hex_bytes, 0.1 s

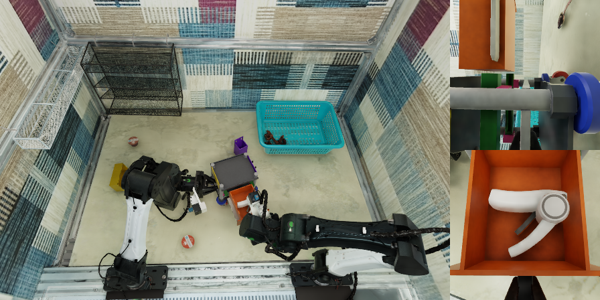R 113 859 311, -21 82 54, 93 0 36, 11. L -7 904 468, 100 0 -5, 0 100 -1, 6. Camera 982, 1 82 57, 100 -1 0

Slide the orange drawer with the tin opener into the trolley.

81680380A800800800FFF800800800800800800FFF
